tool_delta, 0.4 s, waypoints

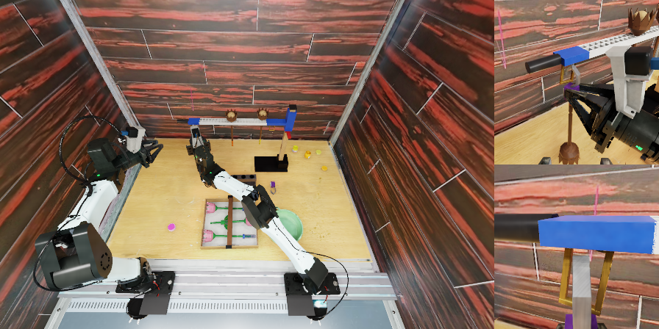R -225 619 674, -33 -17 93, 94 1 33, 18. L -333 547 532, 61 14 78, 79 0 -61, 29. Camera 859, 2 78 63, 100 -2 0

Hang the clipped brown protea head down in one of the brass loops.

R480500507501499499482 L500500500500500500501
